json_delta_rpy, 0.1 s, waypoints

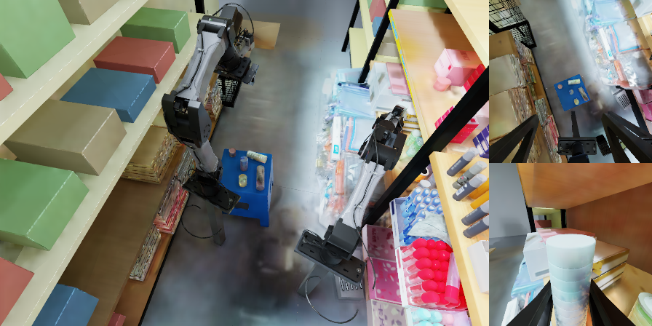R 663 -252 556, 98 -17 10, -17 -98 -1, 45. L 277 273 784, 50 -1 -87, 0 -100 2, 92. Camera -384 -143 1321, 53 31 -79, 52 -85 0

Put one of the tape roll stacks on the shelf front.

{"right": {"position": {"x": -0.2, "y": -6.5, "z": -2.0}, "rotation": {"roll": -0.2, "pitch": -0.5, "yaw": -1.0}, "grip": 0.00}}
